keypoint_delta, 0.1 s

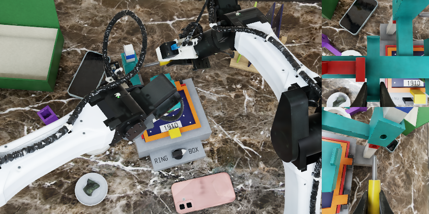R 48 730 449, -72 69 4, -27 -34 90, 17. L -58 708 287, -13 89 44, 96 0 29, 18. Camera 850, 3 92 40, 100 -4 0

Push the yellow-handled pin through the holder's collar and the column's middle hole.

R494475495493491526503500496 L500500500483500495517500505
